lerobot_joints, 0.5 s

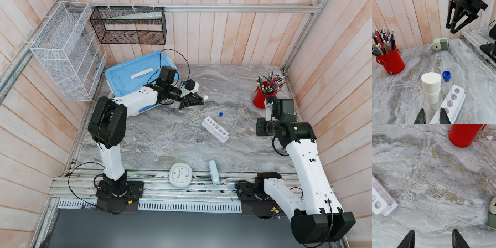R joints 5 48 51 -58 3 4, 226 -296 187, 58 0 -81, -1 -100 0, 39. L joints -28 108 78 -8 66 43, 331 -45 203, -15 -96 -25, -97 19 -12, 14. Camera -193 0 880, 52 3 -86, 2 -100 -1
{"right_j1.pos": 4.6, "right_j2.pos": 47.6, "right_j3.pos": 51.2, "right_j4.pos": -57.6, "right_j5.pos": 3.1, "right_j6.pos": 4.0, "right_grip.pos": 42, "left_j1.pos": -28.0, "left_j2.pos": 108.1, "left_j3.pos": 78.3, "left_j4.pos": -8.1, "left_j5.pos": 66.4, "left_j6.pos": 43.3, "left_grip.pos": 15}

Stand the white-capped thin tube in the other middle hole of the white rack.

{"right_j1.pos": 4.6, "right_j2.pos": 47.6, "right_j3.pos": 51.2, "right_j4.pos": -57.6, "right_j5.pos": 3.1, "right_j6.pos": 4.0, "right_grip.pos": 42, "left_j1.pos": -34.8, "left_j2.pos": 116.6, "left_j3.pos": 65.6, "left_j4.pos": 61.0, "left_j5.pos": 65.5, "left_j6.pos": 0.5, "left_grip.pos": 8}
